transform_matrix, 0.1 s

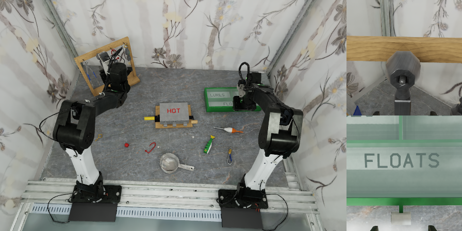R 426 -333 73, 33 2 -94, 6 -100 0, 43. L 521 322 232, 78 61 -11, 62 -79 1, 43. Camera -149 -6 903, 53 0 -85, 3 -100 1
right matrix: 0.940 0.062 0.334 0.426 0.057 -0.998 0.024 -0.333 0.335 -0.003 -0.942 0.073; gripper: 0.043
left matrix: 0.076 0.616 0.784 0.521 0.074 -0.788 0.612 0.322 0.994 0.011 -0.105 0.232; gripper: 0.043

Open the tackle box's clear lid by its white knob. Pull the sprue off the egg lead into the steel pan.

right matrix: 0.938 0.063 0.340 0.428 0.057 -0.998 0.027 -0.330 0.341 -0.006 -0.940 0.059; gripper: 0.041
left matrix: 0.070 0.609 0.790 0.532 0.075 -0.793 0.605 0.332 0.995 0.017 -0.101 0.233; gripper: 0.042
